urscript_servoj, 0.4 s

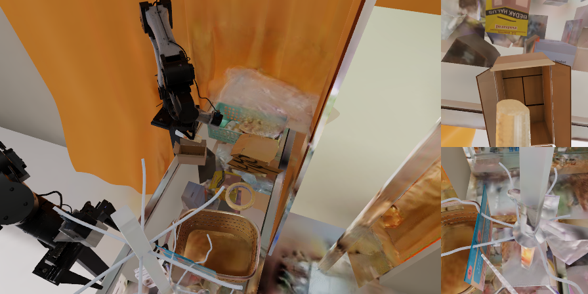R joints -17 52 65 -48 -16 -11, 278 -349 311, 83 3 -55, 3 -100 -1, 95. L joints -48 86 66 -66 -6 -59, 193 123 119, 13 3 -99, 18 -98 -1, 20. Camera 519 -435 820, -24 60 -77, 93 37 0
servoj([-0.3036, 0.9024, 1.1260, -0.8347, -0.2786, -0.1841]) # right
rq_move(0) # right
servoj([-0.8419, 1.4987, 1.1468, -1.1544, -0.1133, -1.0238]) # left
rq_move(202) # left

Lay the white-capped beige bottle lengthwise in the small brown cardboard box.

servoj([-0.8774, 1.5386, 1.2149, -1.1787, -0.1895, -1.1801]) # left
rq_move(240) # left
